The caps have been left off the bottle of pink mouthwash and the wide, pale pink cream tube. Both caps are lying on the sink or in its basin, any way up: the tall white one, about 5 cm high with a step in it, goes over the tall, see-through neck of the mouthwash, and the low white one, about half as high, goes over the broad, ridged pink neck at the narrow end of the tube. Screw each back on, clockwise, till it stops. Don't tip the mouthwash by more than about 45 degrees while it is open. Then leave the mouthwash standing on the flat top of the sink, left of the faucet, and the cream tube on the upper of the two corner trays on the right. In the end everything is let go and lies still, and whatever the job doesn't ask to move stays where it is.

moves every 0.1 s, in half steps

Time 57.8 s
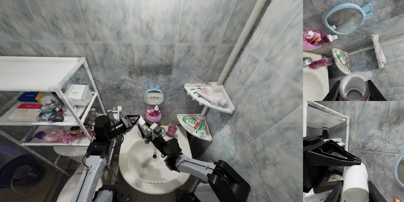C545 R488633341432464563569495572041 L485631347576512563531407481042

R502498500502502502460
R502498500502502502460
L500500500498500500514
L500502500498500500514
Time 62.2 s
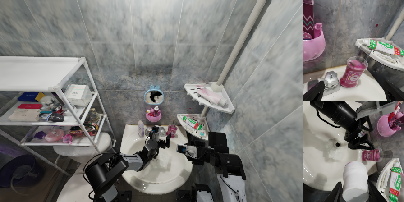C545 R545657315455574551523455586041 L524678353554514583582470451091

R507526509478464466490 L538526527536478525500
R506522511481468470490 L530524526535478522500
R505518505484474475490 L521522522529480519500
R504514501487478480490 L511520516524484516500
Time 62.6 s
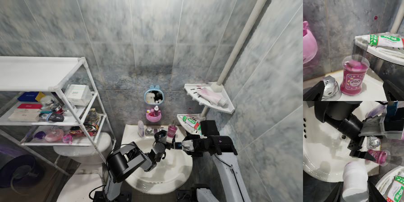C545 R546661321462586534499462593041 L533684356547508588588489454091

R503512496489482484490 L508518514518486515500
R501508492490484488490 L506520511514488513500
R499506492492488490490 L505522509512490512500
R500506490491490492490 L503526507508490512500
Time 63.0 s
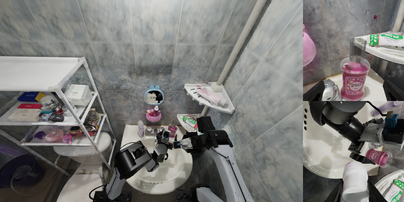C545 R547663323465589530490464593041 L535686357544504590590495456091

R500504490491490494490 L501528506506492511500
R499504492491492494490 L503526507506492511500
R498504489491492494490 L503528507506492511500
R498504487490492496490 L501528504504494511500
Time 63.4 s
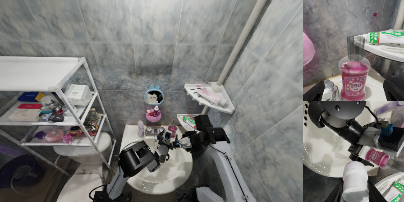C545 R546664325467591527484466593041 L536688358542502591591499458091

R498500486492496499490 L498524502503494509500
R499498484492498499490 L494518501501496508500
R499498482492498501490 L493516503501496506500
R499498482492498501490 L496518501501496506500
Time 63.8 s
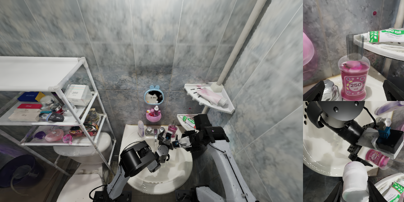C545 R547664326468591527483466593041 L537688358541501591591500459091

R499498480492498501490 L496518501501496506500
R499500482492500501490 L496518501499496506500
R498500486494500501490 L498512502
R498500489 L498504500
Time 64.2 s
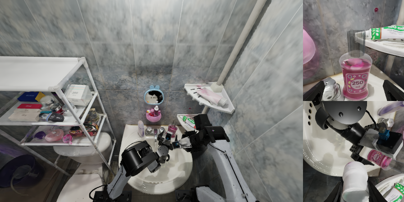C545 R547664324468592524482469593041 L536690358540502592592502460091

R499500496
hold
hold
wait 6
L515508521502504500500
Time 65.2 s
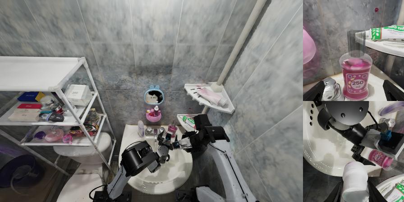C545 R547664323468592524482470594041 L536690358539502592592503460091

L531514544504508499500
L535514555506506499500
L527510557506504499500
L515502543507502497500
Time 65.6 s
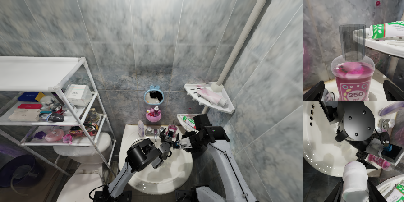C545 R546664323468592524482470594041 L541694366540500592592503460091

L515502533507504497500
L510502526
L506500521
L505494519505502497500
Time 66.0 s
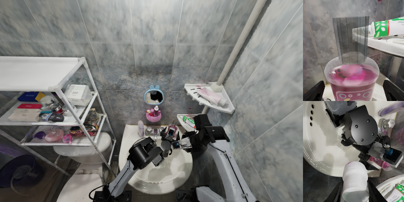C545 R546664323468592524482470594041 L542695369541500591591503459091

L503494517505502497500
L502496513
L498496510
L498492510
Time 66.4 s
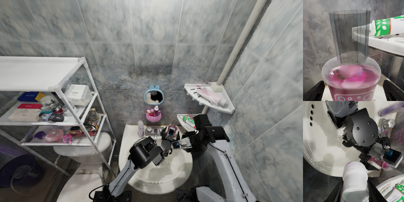C545 R546664323468592524482470594041 L543696370541500591591504459091

L499490508
L499488508505500497460
L499488508505500497460
L499490506505500497460
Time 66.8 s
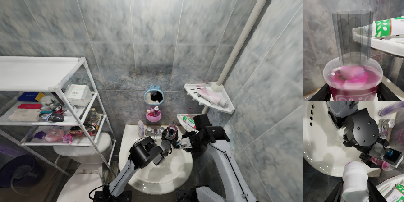C545 R546664323468592524482470594041 L543696370541499591591503459068

L499492504503500496460
L499492504502500498460
L499492504502500498460
L502476490
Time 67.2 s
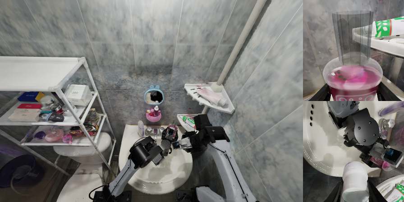C545 R546664323468592524482470594041 L543696371542498591591503458067

L502460478
L498442451502506502490
L492424428503514507490
L481430411506524511490
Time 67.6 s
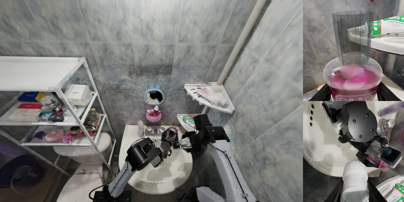C545 R546664323468592524482470594041 L542694364546502589588507454067

L472442414510532512490
L477468425511540516490
L485480434513544517490
L495476444516548515490
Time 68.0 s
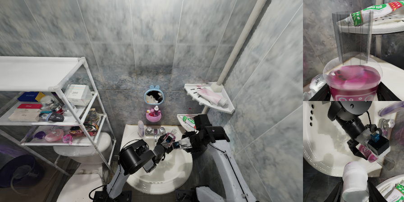C545 R546664323468592524482470594041 L536698353560513579577519439067

L503470446516550511490
L506466442519552509490
L508470441517554509490
L505474438517552509490
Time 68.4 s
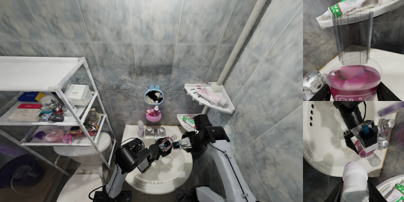C545 R546664323468592524482470594041 L535701348573519566561527425067

L504474442515548505490
L505474446514542502490
L506474452512536500490
L505470460513530498490
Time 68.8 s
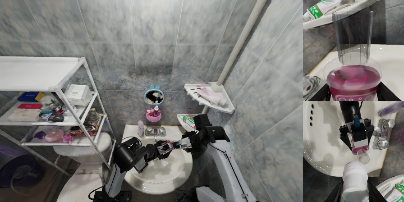C545 R546664323468592524482470594041 L534704341584523550542532415067

L502468464511526498490
L499468469509522495490
L499468469509520495490
L499470471509520495490
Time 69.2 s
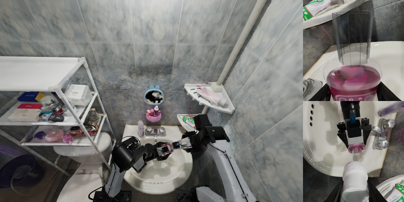C545 R546664323468592524482470594041 L534705338588524542533534412067

L501470474509518495490
L501466480509514495490
L503464484507510493490
L502464486507506493490
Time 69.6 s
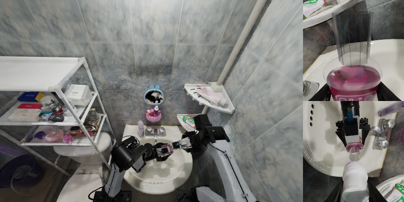C545 R546664323468592524482470594041 L534706336589525537528535410067

L502464488505504493490
L502464490505504493490
L503466492505504493490
L503478494505502495490
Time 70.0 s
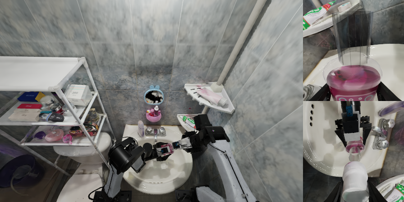C545 R546664323468592524482470594041 L534702335590522537527536411067

L501494496
hold
L502496500
L502496500
